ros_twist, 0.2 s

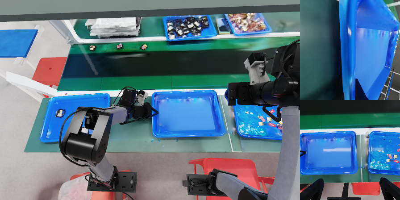R 272 -258 302, 47 1 -88, 1 -100 0, 92. L 318 33 18, 20 -76 -62, 3 -63 78, 12. Camera 6 18 772, 46 5 -89, 3 -100 -4

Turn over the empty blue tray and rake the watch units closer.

right_twist: {linear: {x: 0.000, y: 0.000, z: 0.000}, angular: {x: 0.00, y: 0.00, z: 0.00}}
right_gripper: {position: 0.092}
left_twist: {linear: {x: -0.029, y: 0.008, z: 0.050}, angular: {x: 0.03, y: 0.16, z: 0.01}}
left_gripper: {position: 0.000}
